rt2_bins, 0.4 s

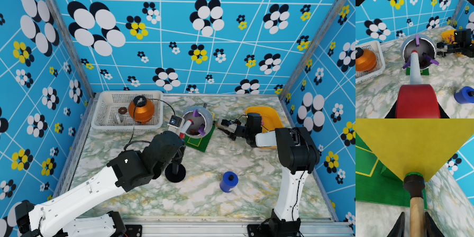R 491 -160 42, 57 71 -41, 80 -37 48, 28. L 243 75 301, 79 -36 -49, -41 -91 0, 38. Camera -126 86 876, 62 -2 -78, -1 -100 2

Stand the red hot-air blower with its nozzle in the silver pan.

0 128 128 128 128 128 128 179 138 124 124 126 127 127 255
